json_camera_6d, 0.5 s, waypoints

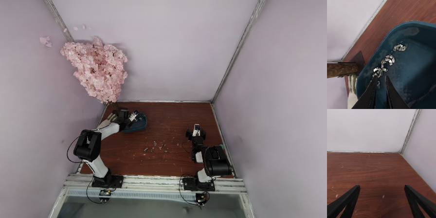R 255 164 921, 16 -60 78, 99 6 -16, 93. L -291 91 1017, 4 -9 99, 70 72 4, 18. Camera 930, -1 -63 -77
{"right": {"position": [0.255, 0.164, 0.921], "rotation": [-0.050, -0.795, -0.604, 0.985, 0.060, -0.160], "gripper": 0.093}, "left": {"position": [-0.291, 0.091, 1.017], "rotation": [0.718, -0.690, -0.096, 0.695, 0.718, 0.039], "gripper": 0.018}}

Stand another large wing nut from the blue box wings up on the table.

{"right": {"position": [0.255, 0.164, 0.921], "rotation": [-0.050, -0.795, -0.605, 0.985, 0.060, -0.160], "gripper": 0.093}, "left": {"position": [-0.299, 0.078, 1.029], "rotation": [0.682, -0.716, -0.148, 0.731, 0.676, 0.094], "gripper": 0.018}}
